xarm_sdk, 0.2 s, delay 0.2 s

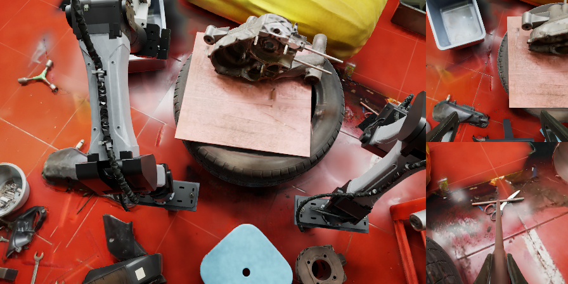R 325 -434 187, 57 -47 -67, -67 -74 -5, 18. L 279 290 534, 50 -1 -87, -1 -100 0, 93. Camera -142 80 1066, 36 4 -93, 12 -99 0
right.set_servo_cartesian([325.1, -434.0, 187.1, -176.0, -47.5, -45.1])
right.set_gripper_position(163)
left.set_servo_cartesian([279.3, 289.5, 533.6, 179.8, -29.7, -0.7])
left.set_gripper_position(850)

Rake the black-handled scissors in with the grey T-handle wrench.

right.set_servo_cartesian([291.4, -409.1, 165.4, -178.1, -39.7, -43.0])
right.set_gripper_position(113)
left.set_servo_cartesian([279.2, 289.5, 533.7, 179.8, -29.7, -0.7])
